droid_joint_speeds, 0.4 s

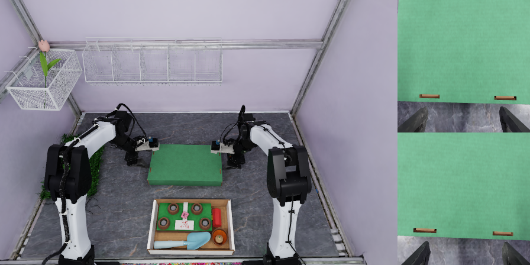R joints 7 118 90 -55 -30 -84, 404 -171 57, 5 51 -86, 100 1 6, 77. L joints -8 122 97 -58 30 83, 417 157 61, 3 -51 -86, -100 3 -6, 78. Camera -128 -54 864, 65 -1 -76, -1 -100 0

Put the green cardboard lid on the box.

[0.01, 0.00, 0.01, 0.00, 0.01, 0.00, 0.15, 0.00, 0.01, 0.01, -0.01, 0.01, 0.01, 0.15]
